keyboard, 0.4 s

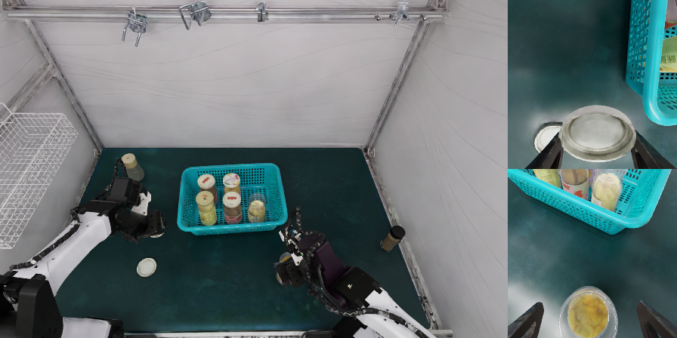R 106 758 327, -37 72 59, 84 -2 54, 87. L -289 775 421, 21 92 34, 96 -26 12, 58. Camera 895, 1 76 65, 100 -1 0

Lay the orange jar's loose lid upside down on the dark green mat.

L> a13 f45 w12 k7 q5 j4 x15
